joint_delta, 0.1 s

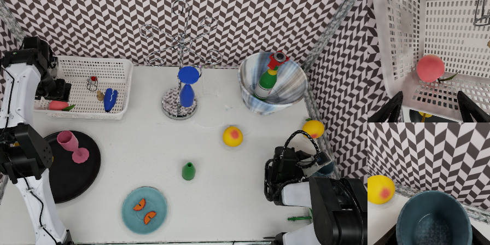R joints -3 93 17 40 64 32, 259 -469 65, 30 -92 -26, -94 -32 5, 78. L joints 10 134 134 -76 -9 10, 494 423 122, 19 20 -96, 4 -98 -20, 83. Camera -12 4 851, 49 -4 -87, -2 -100 3

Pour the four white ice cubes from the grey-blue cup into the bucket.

R495533476552489513459 L500500500500500500501
